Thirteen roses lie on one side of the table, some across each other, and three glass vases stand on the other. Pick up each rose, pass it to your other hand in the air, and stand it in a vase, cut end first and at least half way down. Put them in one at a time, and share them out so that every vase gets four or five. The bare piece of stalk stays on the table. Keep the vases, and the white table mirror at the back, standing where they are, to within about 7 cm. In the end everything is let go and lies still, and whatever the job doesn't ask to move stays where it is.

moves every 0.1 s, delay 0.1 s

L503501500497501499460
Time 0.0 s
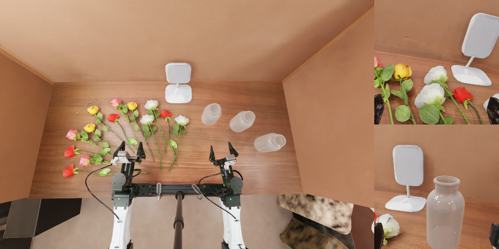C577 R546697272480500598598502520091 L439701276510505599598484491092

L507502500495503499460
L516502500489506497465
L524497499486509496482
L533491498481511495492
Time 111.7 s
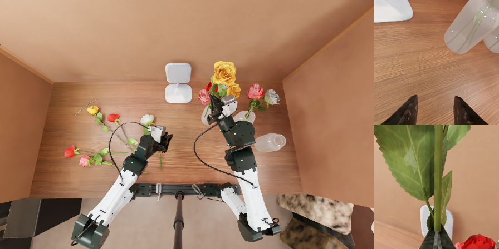C577 R527637311461507592592506539002 L486708285559558557581462456034

R576494493501513498499 L485534479469477510500
R574496488500513498499 L482531475471476513500
R573498482500513498499 L478525472474476517500
R571498478500514498499 L474521470476476519500
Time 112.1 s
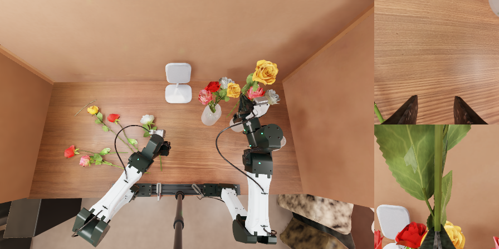C577 R557636311483508598598506517002 L481720273537584538593464488034

R563500478499512498499 L473514474482478520500
R555502482498511499499 L474509477486480520500
R542504495498507499499 L478504484491484517500
R533502506499505499499 L482502489494487514500
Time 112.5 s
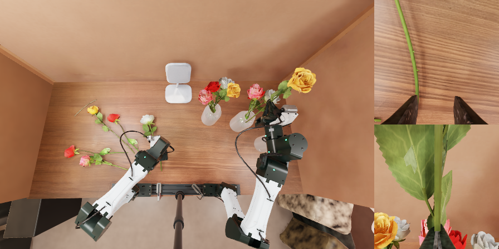C577 R581636306503508600600505497002 L472725262511597521598486512034

R520505521 L487501496498491510500
R512508531499500499499 L492502499500494507500
R504508530 L494503500500496505500
R500507525 L494503500500498504500
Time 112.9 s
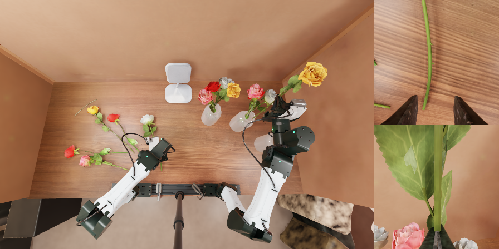C577 R589637313507509599600505492002 L469724260503598519598493520034

R497503515 L495503500499499504500
R497500508 L495503500499499504500
R497498503 L496503500500499503500
R497498501 L497501500
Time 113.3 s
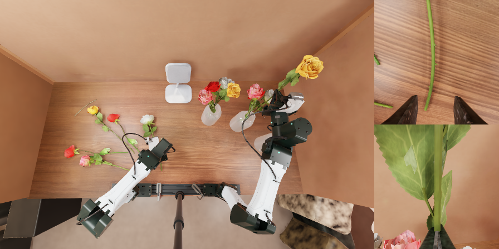C577 R590639319507509599600505492002 L468725260501598518598495521034

R497499501
R497501501
R497501501
R497501501
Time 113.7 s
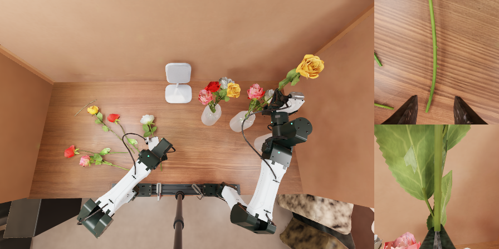C577 R590638319508509599600505492002 L468725260499598519598496522034

R498501501
R498501500
R498500500
R498500500
hold
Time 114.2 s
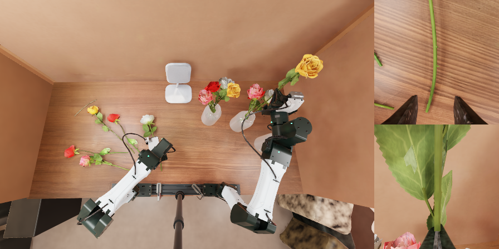C577 R590638319508509599600504492002 L468725260499598519598496522034

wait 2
R499503500 L500504499
R499505499 L500506499
R499512499 L498514499499501501500
R500518499499499501499 L498520500
R500533500497499502499 L497528501
R500542499496499502499 L496534501497502502500
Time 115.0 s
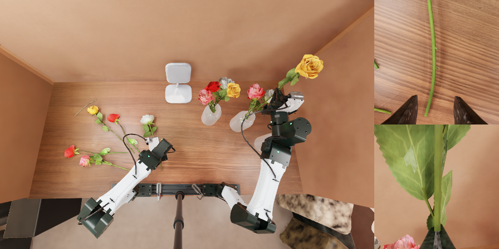C577 R590639320507507599600503493002 L468728261500598520598495522034

R501548499496499502499 L494537501497502502500
R501550498496500501499 L494537501497502502500
R501554498496500501499 L494534501497501502500
R502557498495500500499 L493532501497501502500
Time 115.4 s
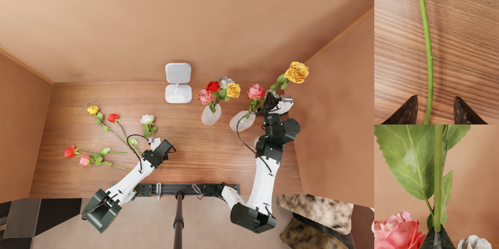C577 R589652321506509599600504494002 L469739262500598520598496520034

R503562497494500500499 L492528501497500501500
R503567497493501500499 L492525500497500501500
R503572496492501501499 L493520500497500501500
R503574495491501502499 L494517499497500501500
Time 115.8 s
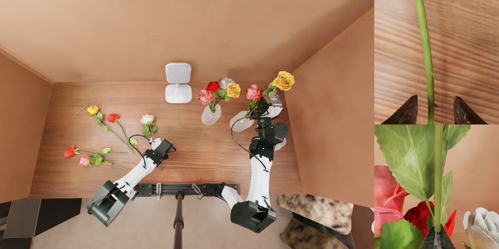C577 R589667322506510599600502494002 L468746263500598520598496519034

R503567493492501502499 L495513499
R503560492492501501499 L495511499
R504550491493501501499 L495509499
R504543491494501502499 L495507498
